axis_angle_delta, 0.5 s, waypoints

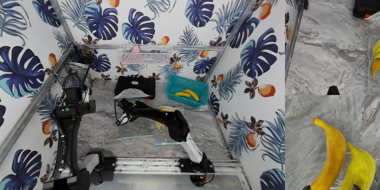R 312 140 89, 36 22 -91, 67 61 41, 48. L 260 351 288, 63 9 -77, 13 -99 0, 0. Camera -122 48 878, 63 -1 -78, 1 -100 2

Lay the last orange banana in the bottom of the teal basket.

right position: 0.1 1.4 -1.9; rotation: -0.62 0.33 0.71 7.5; gripper: 4.7
left position: 0.0 0.0 0.0; rotation: 0.34 -0.94 -0.02 0.1
